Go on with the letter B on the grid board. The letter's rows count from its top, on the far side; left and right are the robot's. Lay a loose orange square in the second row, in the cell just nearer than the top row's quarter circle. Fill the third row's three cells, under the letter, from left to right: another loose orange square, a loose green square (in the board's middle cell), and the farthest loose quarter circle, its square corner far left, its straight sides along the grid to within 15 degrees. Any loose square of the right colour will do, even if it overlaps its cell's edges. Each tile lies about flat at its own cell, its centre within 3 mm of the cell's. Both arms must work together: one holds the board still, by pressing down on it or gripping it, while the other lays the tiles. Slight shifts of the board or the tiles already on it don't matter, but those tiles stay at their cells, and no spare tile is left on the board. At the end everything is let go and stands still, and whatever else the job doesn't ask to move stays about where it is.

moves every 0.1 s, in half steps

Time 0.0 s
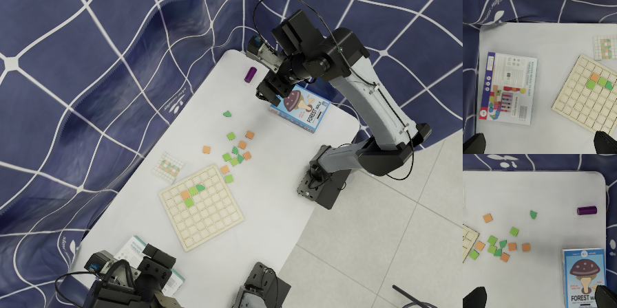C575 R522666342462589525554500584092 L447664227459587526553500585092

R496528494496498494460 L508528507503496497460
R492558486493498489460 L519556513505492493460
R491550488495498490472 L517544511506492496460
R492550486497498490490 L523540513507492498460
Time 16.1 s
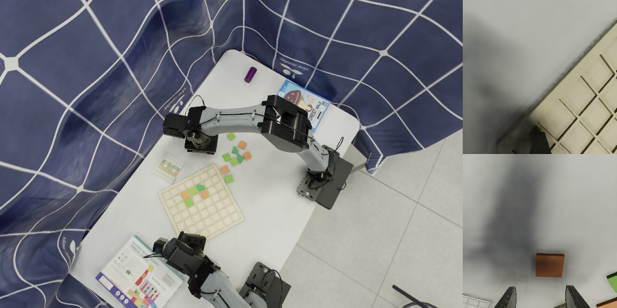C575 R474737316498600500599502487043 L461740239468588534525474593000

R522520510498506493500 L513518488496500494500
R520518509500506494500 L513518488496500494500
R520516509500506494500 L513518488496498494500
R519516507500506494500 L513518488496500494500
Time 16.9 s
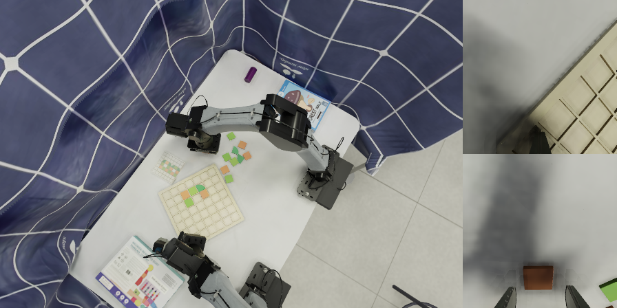C575 R477740317501600500599499484043 L461740239468588534525474593000

L513518488496500494500
L513518488496500494500
R499506497 L513518488496500494500
R498510493 L513518488496498494500
R499514491 L513518488496500494500
R499512491 L513518488496500494500
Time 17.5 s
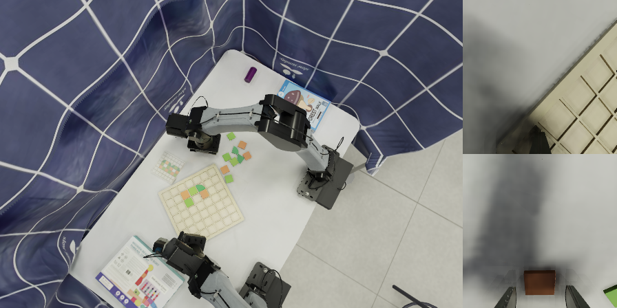C575 R477741317501600500599499484043 L461740239468588534525474593000

R500512494 L513518488496500494500
R500514494 L513518488496498494500
R501510492 L513518488496498494500
R501506492 L513518488496500494500
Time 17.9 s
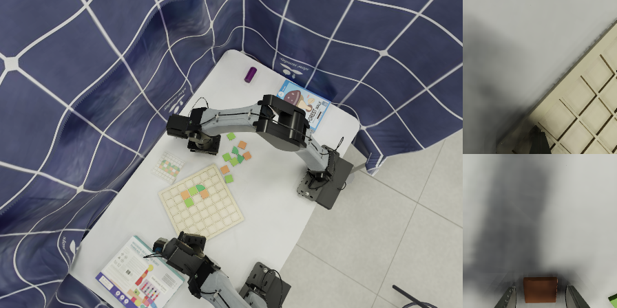C575 R476743317501600500599499483043 L461740239468588534525474593000

R500504494 L513518488496500494500
R501504492 L513518488496500494500
R501504492 L513518488496498494500
R500504494 L513518488496500494500
R500504494 L513518488496500494500
R501504492 L513518488496500494500
R501504492 L513518488496500494500
R501504492501498498475 L513518488496500494500
R500504494501498498475 L513518488496500494500
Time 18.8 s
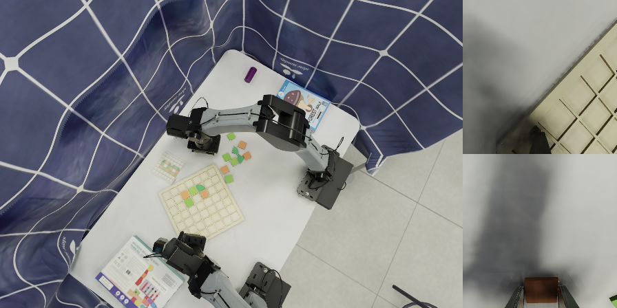C575 R476743317500600500599500483030 L461740239468588534525474593000

R503504492501498498488 L513518488496500494500
R503504492501498498495 L513518488496498494500
R503504492501498498495 L513518488496498494500
R503504492501498498495 L513518488496500494500
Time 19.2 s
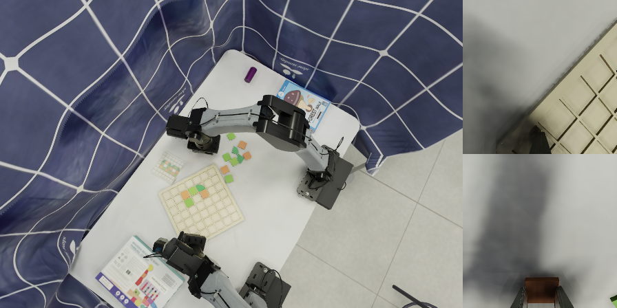C575 R476743317500600501599500483024 L461740239468588534525474593000

R498492493499498502505 L513518488496500494500
R495478496500500506500 L513518488496500494500
R488454498502500513500 L513518488496498494500
R482432498503498520500 L513518488496500494500
R477428470504486518500 L513518488496500494500
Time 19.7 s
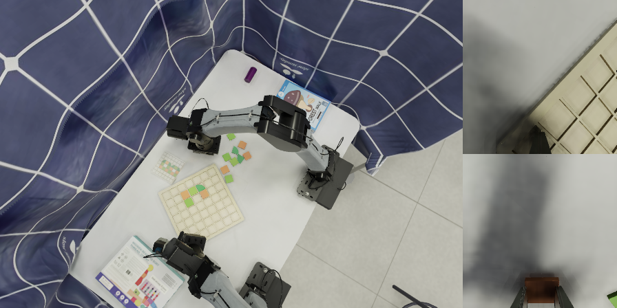C575 R476741316500600501599501484024 L461740239468588534525474593000

R470426442503474516500 L513518488496500494500
R474438450502478511500 L513518488496498494500
R471442447502476511500 L513518488496498494500
R463440444502476513500 L513518488496500494500
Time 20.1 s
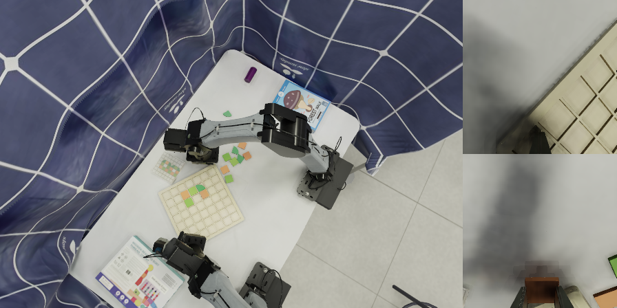C575 R476739306500600501600500495024 L461740239468588534525474593000

R461442439502474513500 L513518488496500494500
R458446427502470513500 L513518488496500494500
R462454424500470511500 L513518488496498494500
R464462429501472509500 L513518488496498494500
